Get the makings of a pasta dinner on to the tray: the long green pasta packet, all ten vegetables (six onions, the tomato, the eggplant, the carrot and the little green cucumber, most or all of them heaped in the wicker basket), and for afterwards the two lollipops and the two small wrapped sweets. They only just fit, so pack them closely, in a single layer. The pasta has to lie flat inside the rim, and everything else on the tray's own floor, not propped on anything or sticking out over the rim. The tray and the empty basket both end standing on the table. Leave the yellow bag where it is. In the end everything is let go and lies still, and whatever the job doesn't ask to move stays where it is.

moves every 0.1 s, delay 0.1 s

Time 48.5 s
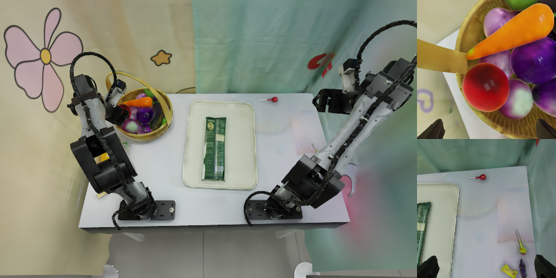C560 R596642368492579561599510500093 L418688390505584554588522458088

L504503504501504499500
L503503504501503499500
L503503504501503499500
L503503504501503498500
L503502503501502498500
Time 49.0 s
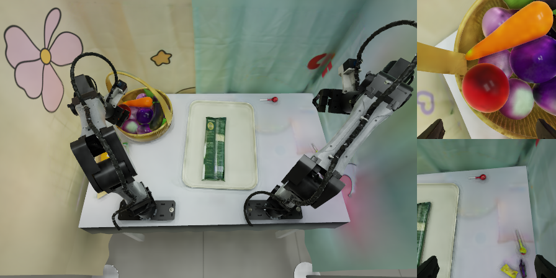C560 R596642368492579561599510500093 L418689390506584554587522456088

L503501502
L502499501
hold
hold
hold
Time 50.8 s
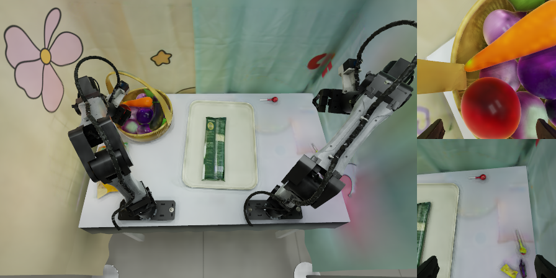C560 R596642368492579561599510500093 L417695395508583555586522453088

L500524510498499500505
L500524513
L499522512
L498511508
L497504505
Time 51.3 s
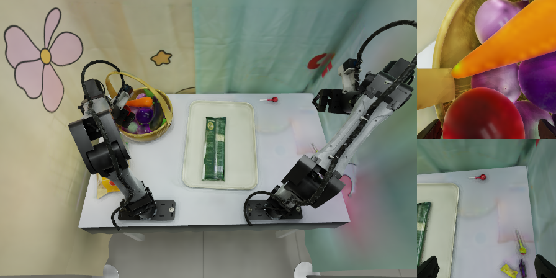C560 R596642368492579561599510500093 L418703398509584553585521452092

L497502502501498500494
L498503501500498500494
L498504500499498500488
L499504499499499499488
L499504499499499499488
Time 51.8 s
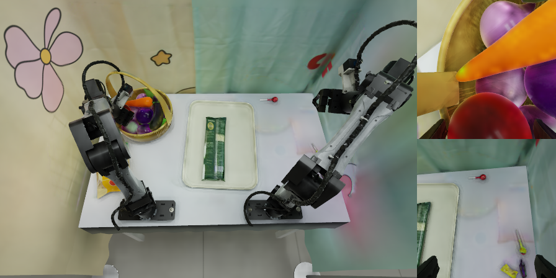C560 R596642368492579561599510500093 L417703399508584554585523453080

L500503499499499499488
L500495495500500500488
L500488491500500500488
L501484487501501500488
L504480484502503501488
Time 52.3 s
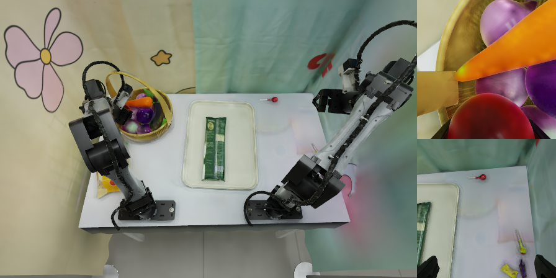C560 R596642368492579561599510500093 L418703399508584554586522454067

L503482486502503501488
L502486490502502500494
L501491495501502500494
L501493496501502499494
L501492497501502500504
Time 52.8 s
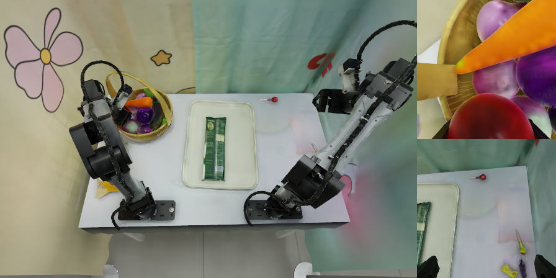C560 R596642368492579561599510500093 L418701396507584554586523453066

L500492497
L500491498
L500492500
L500494501
L500497501
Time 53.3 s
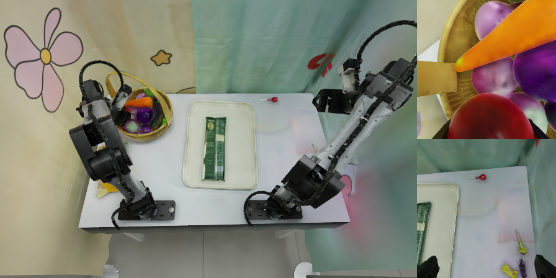C560 R596642368492579561599510500093 L418699395508584554585523452066

L499498501
L499498502
L499498502
L499498502
L499498502
L499498502
L499498502
L499499502
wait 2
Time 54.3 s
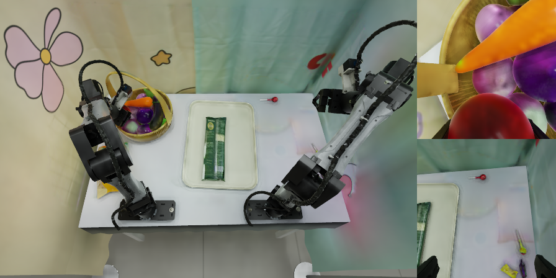C560 R596642368492579561599510500093 L419698395509583555585523452066

hold
L502492494502502500500
L505483487504504501500
L515467471507507503500
L525458457508511504500
L545467446501513503500
L559479442494513502500
L574504442483510501500
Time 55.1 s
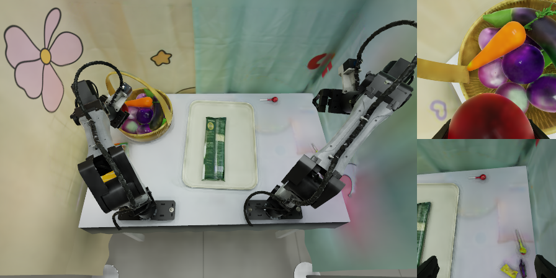C560 R596642368492579561599510500093 L424680385507576565578537449066

L582523441475507501500
L578536442470501501500
L568542443468495503500
L560543444471492504500
L556542445474490506500
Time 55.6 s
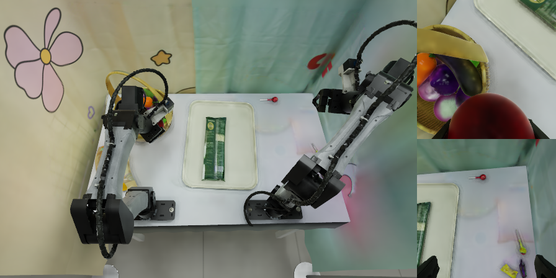C560 R596642368492579561599510500093 L461681366517587546565526428066

L552541444480490504500
L552540444485490502500
L542539448492490498500
L536536454498490495500
L521530471502489494500
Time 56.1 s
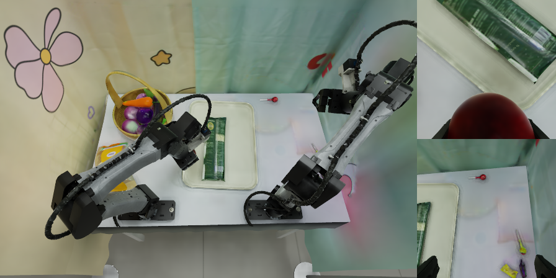C560 R596642368492579561599510500093 L488694342519595525559510420066

L513523486505489494500
L505515499504490497500
L500511504504492499500
L498507505503495501500
L495508503502497503500
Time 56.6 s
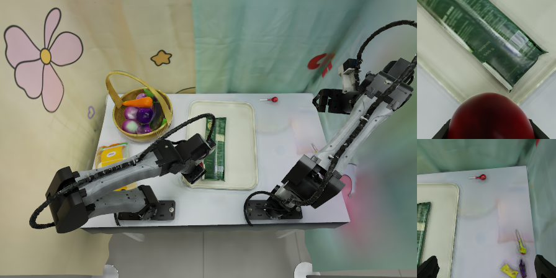C560 R596642368492579561599510500093 L493699335524593529565506424066

L494508502502498503500
L494509501501498504500
L495508501501498503500
L497505501
L498503501
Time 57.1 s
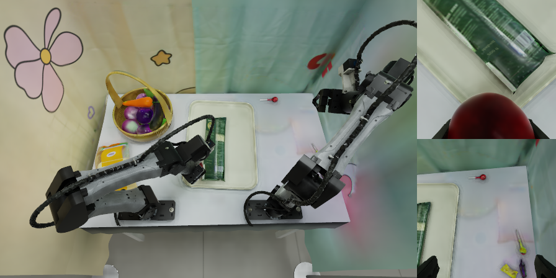C560 R596642368492579561599510500093 L492700336522593531567509426066

hold
hold
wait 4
L499510499
L498520499
L499531499
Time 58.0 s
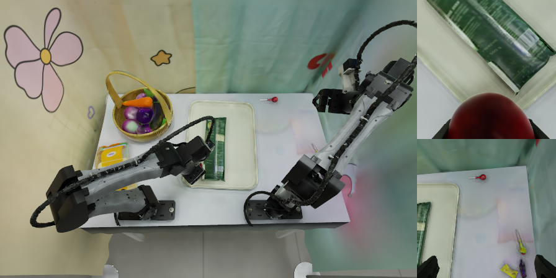C560 R596642368492579561599510500093 L492703336521593531567510426066

L502535501
L506530504501500497500
L509523505502500495500
L510510506503500495500
L505508502
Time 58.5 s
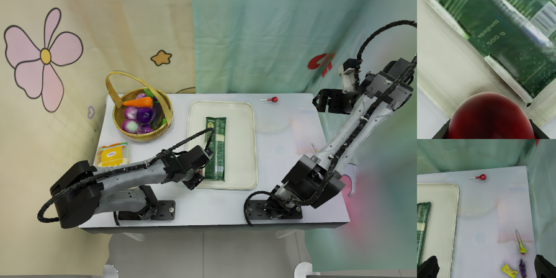C560 R596642368492579561599510500093 L491715336520593531567510426066

L501503500499500499514
L499500499499500500509
L500489498499500500505
L501478498
L502466504498496499500
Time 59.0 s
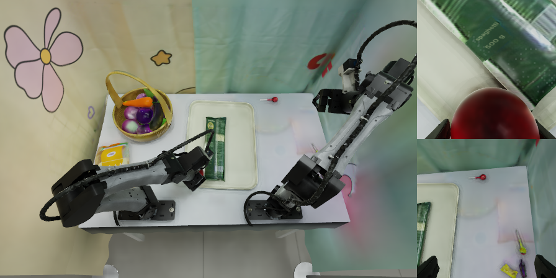C560 R596642368492579561599510500093 L491716336521593531567510426075

L504459509497493498500
L501461524493484499494
L497467535489475500494
L492472555487464501488
L490476565485457502488
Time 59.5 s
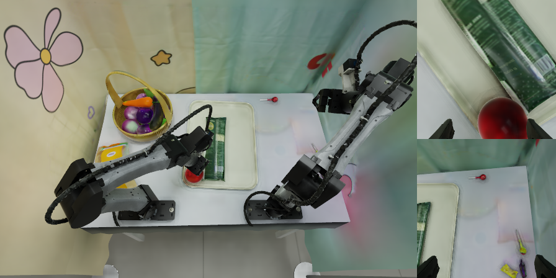C560 R596642368492579561599510500093 L494702347517593532580505440068

L485477574488452502488
L483477577491449502489
L476481575494448504493
L469484574495447507500
L462487568497449508500
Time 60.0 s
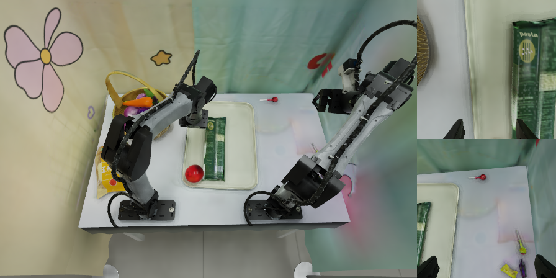C560 R596642368492579561599510500093 L491694382497597525600503498050

L457488563499451509500
L447490556502452509500
L440491552504451509500
L428493542504453507500
L419495533504454505500
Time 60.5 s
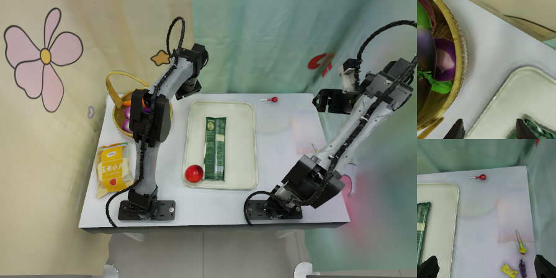C560 R596642368492579561599510500093 L476690415478595524582505556050

L419497508500460504500
L423498491497465502500
L436500471492472501500
L447501463490477500500
L462505466491484500500
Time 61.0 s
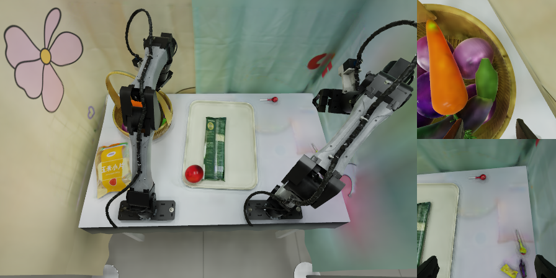C560 R596642368492579561599510500093 L447691420467594512547505588050

L474504471493490500500
L487495482497494500500
L494489490
L496487494
L496487494
